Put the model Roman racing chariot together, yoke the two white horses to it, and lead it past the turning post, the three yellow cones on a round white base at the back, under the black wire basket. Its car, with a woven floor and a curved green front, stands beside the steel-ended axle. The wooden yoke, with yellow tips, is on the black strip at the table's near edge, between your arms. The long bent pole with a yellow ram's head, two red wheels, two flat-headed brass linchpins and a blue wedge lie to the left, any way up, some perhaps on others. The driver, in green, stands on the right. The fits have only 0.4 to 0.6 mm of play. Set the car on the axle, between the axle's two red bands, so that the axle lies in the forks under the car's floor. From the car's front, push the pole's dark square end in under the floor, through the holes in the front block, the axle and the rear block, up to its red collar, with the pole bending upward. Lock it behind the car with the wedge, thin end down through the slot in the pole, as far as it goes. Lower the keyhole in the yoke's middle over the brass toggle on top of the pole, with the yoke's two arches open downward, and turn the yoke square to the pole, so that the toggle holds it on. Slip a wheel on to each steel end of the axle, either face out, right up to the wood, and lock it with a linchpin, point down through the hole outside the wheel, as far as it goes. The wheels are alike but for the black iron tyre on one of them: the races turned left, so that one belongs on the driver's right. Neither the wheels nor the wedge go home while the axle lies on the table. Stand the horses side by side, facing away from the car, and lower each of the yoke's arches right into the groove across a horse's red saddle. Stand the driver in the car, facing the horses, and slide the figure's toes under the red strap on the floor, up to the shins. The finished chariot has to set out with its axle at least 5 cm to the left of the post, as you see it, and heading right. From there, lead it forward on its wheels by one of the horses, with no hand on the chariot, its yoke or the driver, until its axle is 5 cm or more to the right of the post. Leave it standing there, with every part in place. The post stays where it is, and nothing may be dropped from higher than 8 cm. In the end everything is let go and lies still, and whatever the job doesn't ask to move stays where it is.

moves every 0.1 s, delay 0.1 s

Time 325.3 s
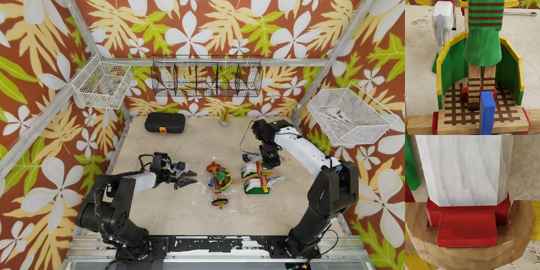C551 R582674340527596498503501600045 L496682329595531502502500400029

R504498501
R503495502
R503494502
R503494502
R504493501
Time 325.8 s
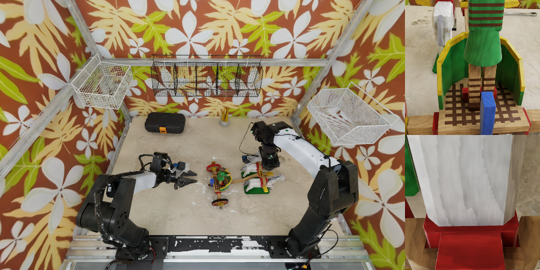C551 R582675340527596498503501600045 L496682329595531502502500400029

R504494501
R503496501501500500460
R501499500500500500460
R500501500500500500476
R500501500500500500484
